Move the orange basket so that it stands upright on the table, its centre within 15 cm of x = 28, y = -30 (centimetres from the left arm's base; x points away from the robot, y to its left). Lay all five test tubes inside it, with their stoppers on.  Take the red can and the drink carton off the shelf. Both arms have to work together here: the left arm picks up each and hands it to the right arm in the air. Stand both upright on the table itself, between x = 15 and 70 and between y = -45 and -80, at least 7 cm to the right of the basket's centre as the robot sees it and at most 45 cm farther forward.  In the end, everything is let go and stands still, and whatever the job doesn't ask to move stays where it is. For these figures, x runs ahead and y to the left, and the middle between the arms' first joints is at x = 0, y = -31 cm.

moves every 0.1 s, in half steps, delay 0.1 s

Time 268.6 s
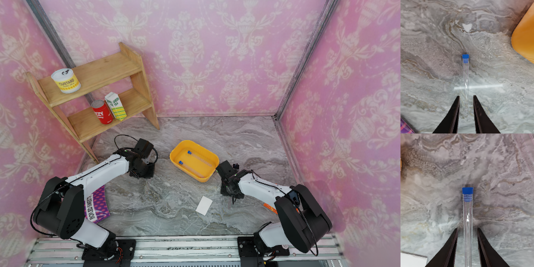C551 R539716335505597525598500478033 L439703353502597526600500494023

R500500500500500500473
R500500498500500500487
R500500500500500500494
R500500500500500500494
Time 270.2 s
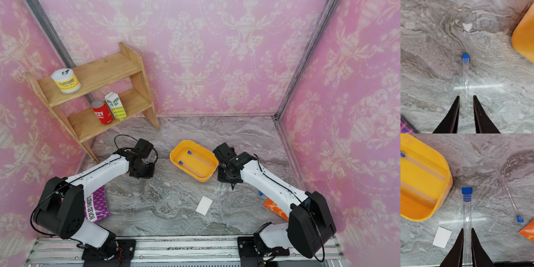C551 R530692344499596529600501500012 L439703353502597526600500494023

R375484605516400501490
R365480615520396508490
R359476618523392512490
R368486608519400513490
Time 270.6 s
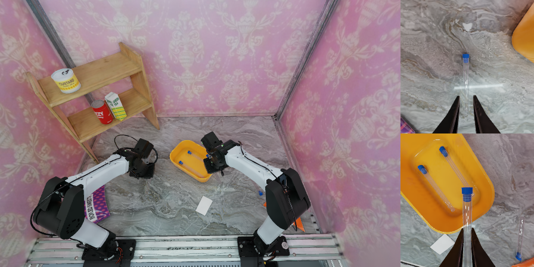C551 R513693360486595528589500546012 L439703353501597526600500494023

R381500595514408512490
R409528568507428505490
R434550549500444498490
R462568527495466493490
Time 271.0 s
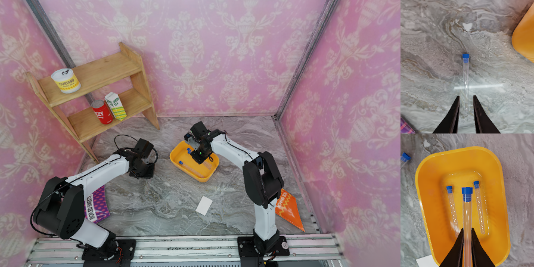C551 R499698371475594523568500574012 L439703353501597526600500494023

R477578517492480491490
R485566507493488493490
R486552511497494494490
R486528515
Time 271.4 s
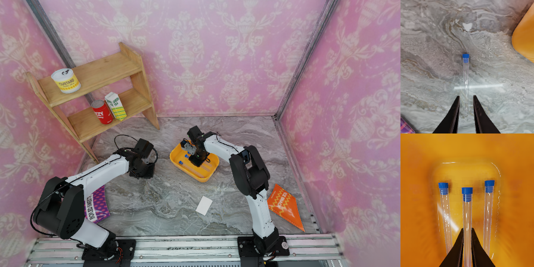C551 R497713372480597513559501580012 L439703353501597526600500494023

R485510517
R485498515507498505490
R488498512
R489498508
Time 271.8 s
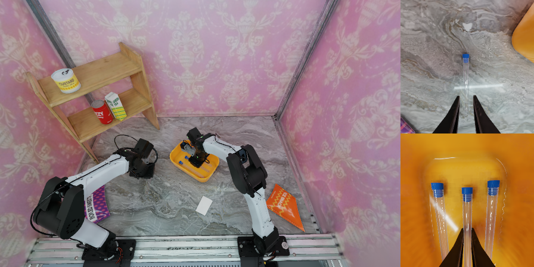C551 R497715374480597515559500581012 L439703353501597526600500494023

R491500506
R493500503
R493500503
R493500503
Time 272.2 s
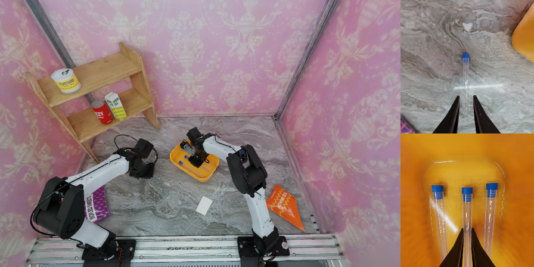C551 R496715374479597515559500581012 L439703353501597526600500494023

R494500503
R494500501
R494498503
R494496503
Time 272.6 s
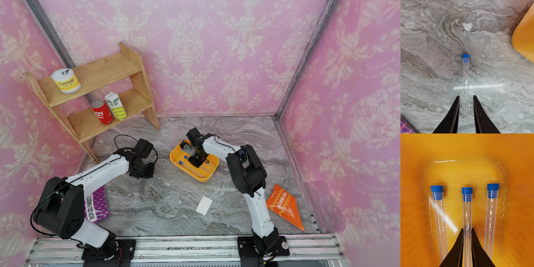C551 R496715374479597515559500581012 L439703353501597526600500494023

R496496503
R496496503
R498496502
R498496502
hold
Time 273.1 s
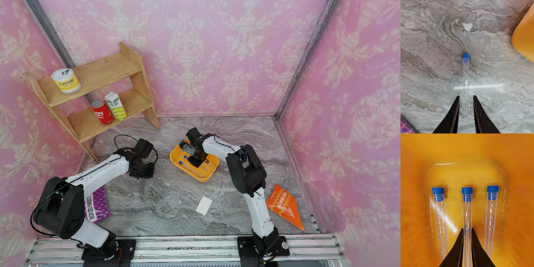C551 R496715374479596515559500581012 L439703353501597526600500494023

hold
hold
hold
R500498498500500500514 L500500500500500500511
R500496498500500500512 L500500500500500500511
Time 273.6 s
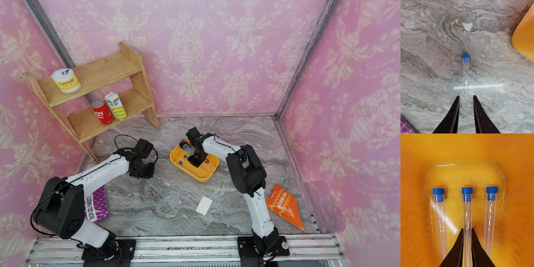C551 R495715374479596516559500581012 L439703353501597526600500494025

R500480498500500502509 L500500500500500500506
R500462498503500504500
R504428497505500507500
R507398495508502513500
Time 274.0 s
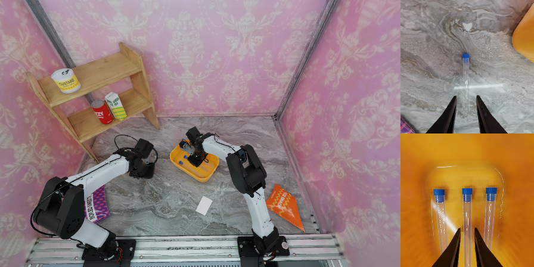C551 R495714375478596516559500581023 L439703353501597526600500494033

R526376489511506514500
R542366486513510516500
R582396472508518511500
R616438456501526504500
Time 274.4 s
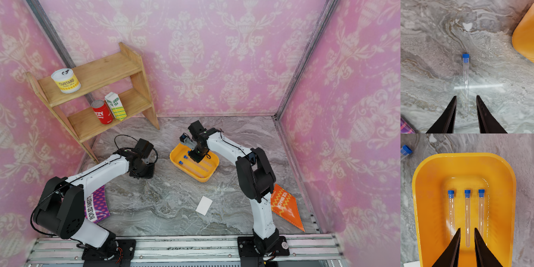C551 R497698374472593522560499580023 L439703353501597526600500494033

R644480441491532498500
R653496437491536496500
R655498438493538495500 L500504500
R657496438495540495500 L500508502
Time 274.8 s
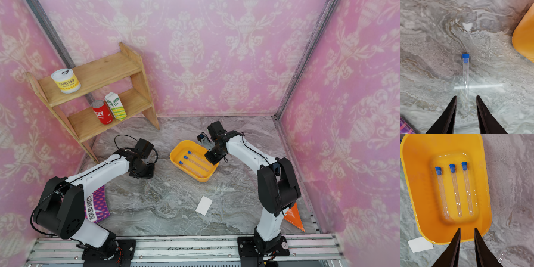C551 R522694365477594524573501569023 L439703353501597525600500494033

R654502441495538495500 L498522502
R653512439495538495500 L499534504
R649528438493534493500 L500546508504502499500
R645538436493532493500 L503552514506502497500
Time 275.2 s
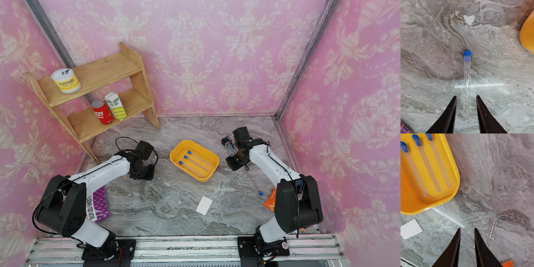C551 R543695358483595526585501553023 L438707352500597523600501495033

R622540445495526495500 L505544517507504497500
R603536452497520496500 L508536521507504497500
R569524467502512498500 L510520521509504496500
R547514479504506497500 L510512519509504496500
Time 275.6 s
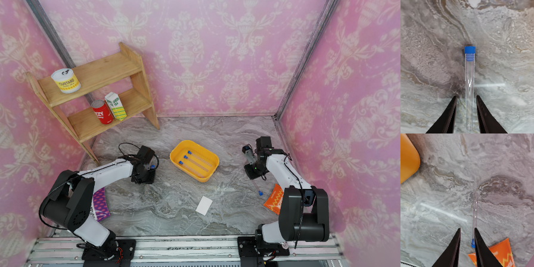C551 R564701350490597523593501537023 L438715352500597522600501495033

R522504488 L509504515507504497500
R508500490 L507500513506504497500
R504500489 L506498511504504497500
R504500487 L506498509504504497500
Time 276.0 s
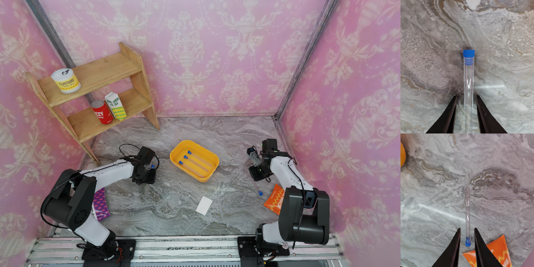C551 R568703349491597524593500536023 L438717353501597524600500496033

R504500487 L506498509
R504500487 L506498509504504499500
R502500491 L505498507
R499500496 L505498505
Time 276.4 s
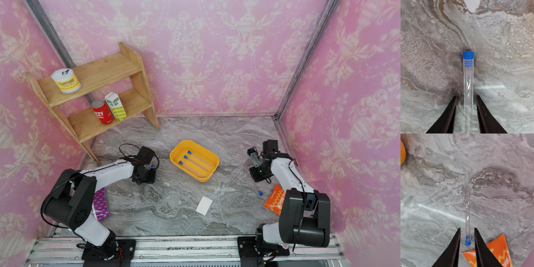C551 R568703348491597525593499536023 L438717353501597525600500495033

L505498503
hold
hold
hold
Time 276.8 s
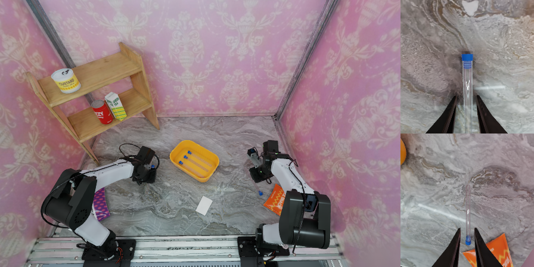C551 R568703348491596525593499536023 L438717354501597526600500494033

hold
L502498500500502500473
L500498500500500500473
L500498500500500500487
L500498500500500500495
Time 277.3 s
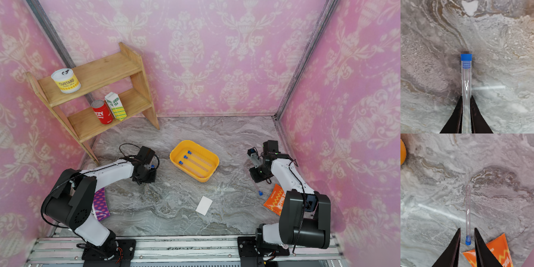C551 R568703348491596525593499536023 L438717354501597526600500494012

L500498500500500500495
L500498500500500498495
L500488500
L502478500
L502448500
L500420500
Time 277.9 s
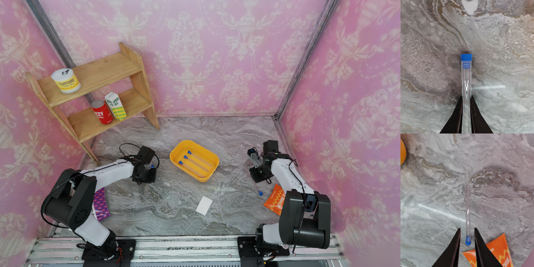C551 R568703348491596525593499536023 L438716353501597525600500494012

L513392504504494497490
L523382504506488497490
L550402507505468495490
L571426507505452493490
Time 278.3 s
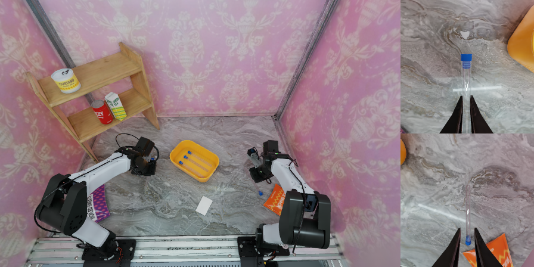C551 R568703348491596525593499536023 L442701357503596529600498496012

L598458514508430488490
L615484527510412486490
L625498536513400483490
L628496545519392480490
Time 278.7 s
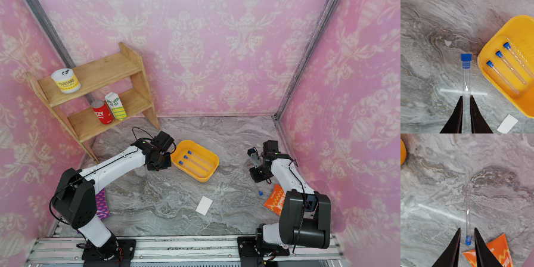C551 R568703348491596525593499536023 L462694361502594534597491520012

L619496549523392481490
L610500547521394482490
L580524534508408490490
L553544523498422498490
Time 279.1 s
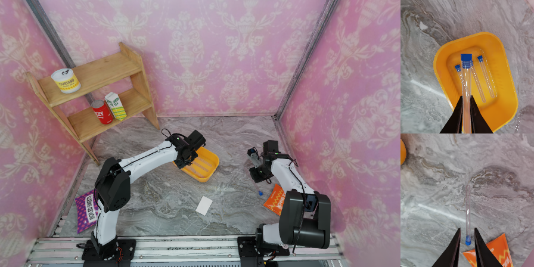C551 R568703348491596525593499536023 L488694369496591541578477559012

L516570507483446505490
L491586494471466509490
L477584484469480510490
L477574486473488507490
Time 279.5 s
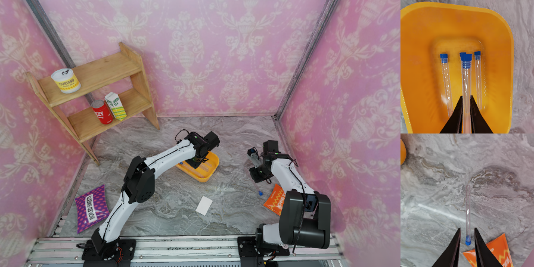C551 R568703348491596525593499536023 L496705372489593534561480576012

L478548490480492504490
L484530491488494502490
L486516492493496503490
L486514492495496505490
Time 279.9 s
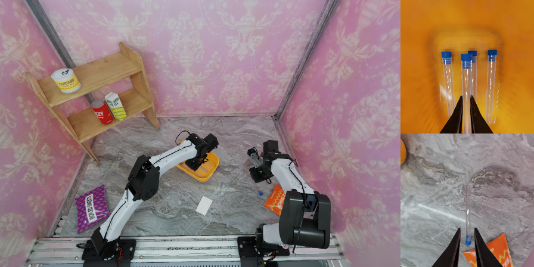C551 R568703348491596525593499536023 L495711371488596526560486579012

L487512494495496505490
L485512495495496505490
L485512495495496505490
L485512495495496505490
L485512495495496505490
L487512494497496505490
L489508496
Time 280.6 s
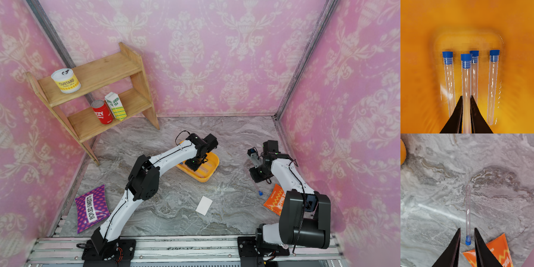C551 R568703348491596525593499536023 L494712371487596524559488580012

L493506497
L495502497
L498502498
hold
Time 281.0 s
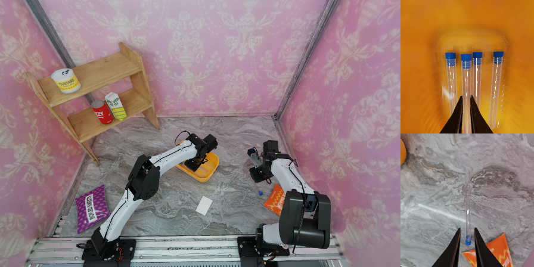C551 R568703348491596525593499536023 L494713371486596524558489581012

hold
hold
R500500500500500500511 L500498500500500502514
R502500500500500500511 L500496500502500502512
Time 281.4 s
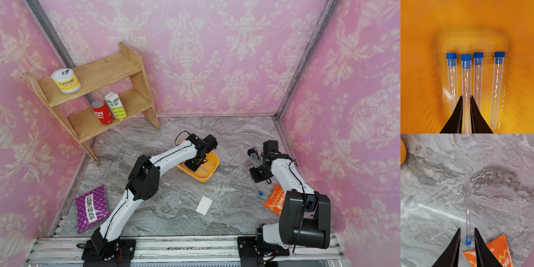C551 R568703348491596525593499536025 L493713371485596523558489581012

R502500500500500500506 L501476504508500500510
L503454507514500501500
L504416509529500501500
L504378511540498497500
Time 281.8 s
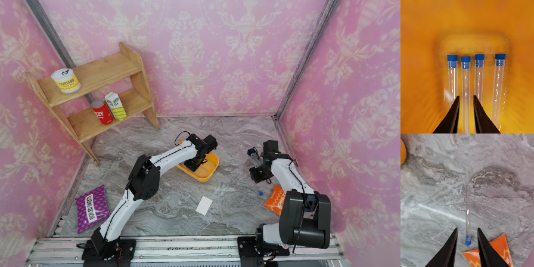C551 R568703348491596525593499536033 L492713371483595524558490581023

L491344518552502496500
L480320526562504495500
L447326540568508504500
L420344550568510514500
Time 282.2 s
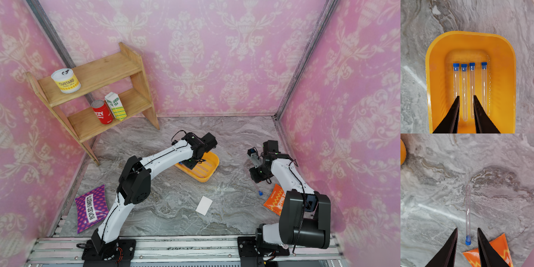C551 R568703348491596525593499536033 L488697371481589542558476578023

L393366557564510529500
L376374566563510541500
R500504500 L363372572562506549500
R498508500 L361366571561506556500
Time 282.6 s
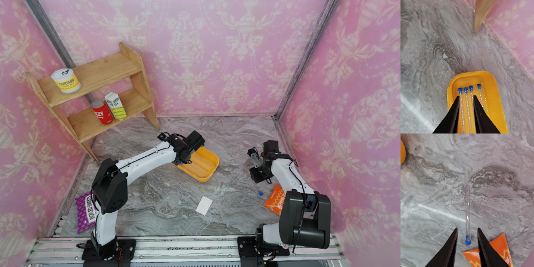C551 R568703348491596525593499536033 L467683377468570564568470567023

R500522500 L362360566558502560500
R500536500 L363356564555500565500
R500552500 L363352562551494568500
R501562504 L364352558548492570500
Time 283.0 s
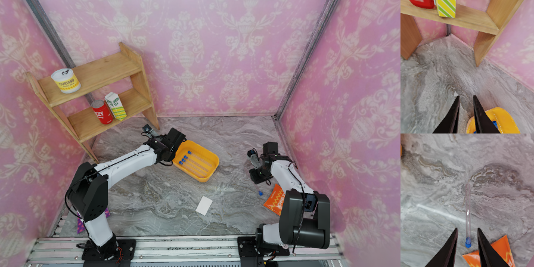C551 R568705347491596525593499536033 L446673384452547574576480562023

R501560508 L379354551543488565500
R500552510 L396358542540488560500
R501534514 L430368529535490544500
R500522512 L452380517532494531500
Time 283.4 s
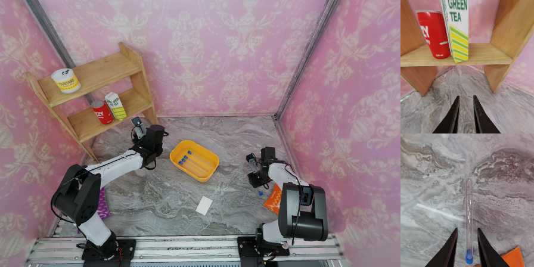C551 R568714347491597524593500536033 L426664392438519576577501563023

R500514508 L477400508527496515500
R499512504 L490422502523498506500
R500512500 L498440498518500501500
R500512498 L499452496516502499500
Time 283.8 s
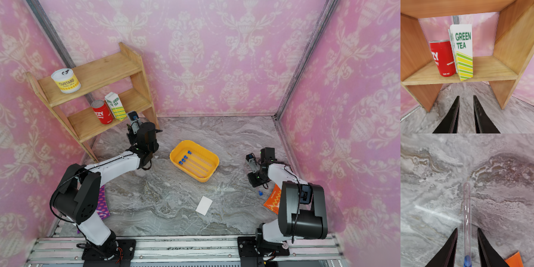C551 R568715349491596526593499536033 L421656394434507575576506565023

R499510496 L499456496516502497500
R499506496 L499458496516502497500
L499462496513502495500
L499468496511502496500
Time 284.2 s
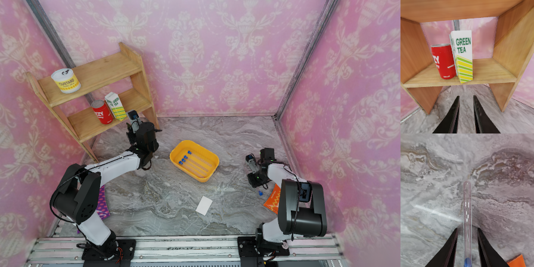C551 R568716348491596525593499536033 L421653394435505576576505565023

L499476496509500496500
L500488498
hold
hold
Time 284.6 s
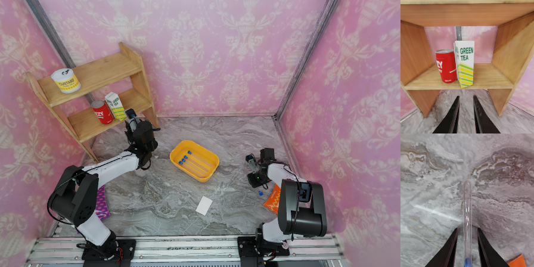C551 R568716348491596525593499536033 L421650394435502576576500565023

L500504502
L500504502
L502504502
L500504502
L500504502
L500504502
L500504502
L502504502
R500500500498500500472 L502504502
R500500500498500500472
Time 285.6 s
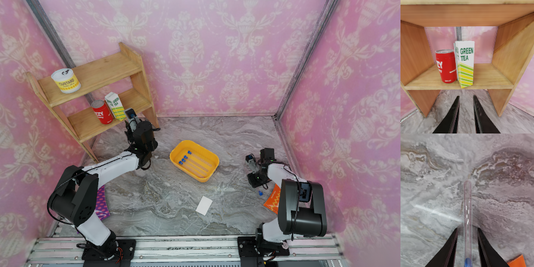C551 R568716348491596525593500536019 L421650394435502576576500565023

R500500500500500500487
R500498500500500500495
R500498500500500500495
R500498500500500500494
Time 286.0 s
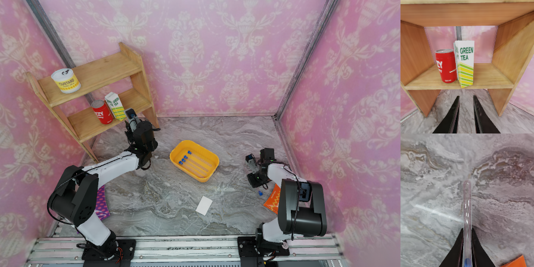C551 R568716348491596525593500536012 L421650394435503576576501565023

R500488500
R500478500
R500450500
R500422502
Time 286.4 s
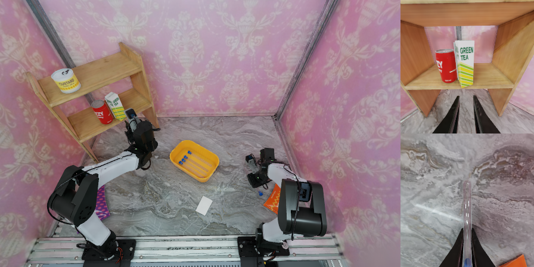C551 R568716347491597523593500536012 L421650394435503576576501565023

R496388509
R489372508506498501490
R463386509502492502490
R441408509500488502490
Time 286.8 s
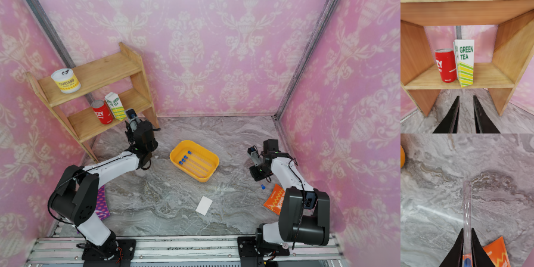C551 R568698351491596528593498537012 L421650394435503576576501565023

R402442518499478504490
R382464532501476504490
R366484547503474506490
R360492559507474507490
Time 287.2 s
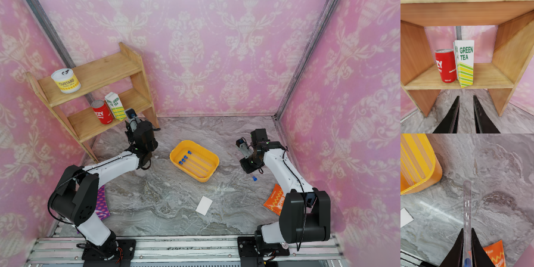C551 R549691356484596525585500553012 L421650394435503576576501565023

R358492569512474508490
R354484580516472509490
R349482585518472511490
R347480584519470513490
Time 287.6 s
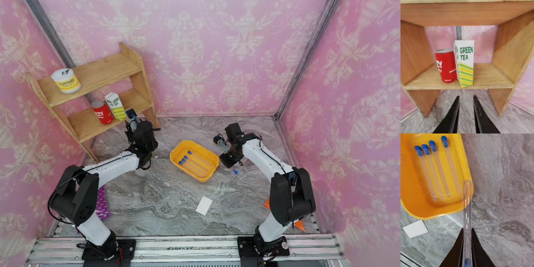C551 R530693363479595522575501566012 L421650394435503576576501565023

R355490576514472512490
R365498570512472510490
R392522555507478503490
R414542542501480496490
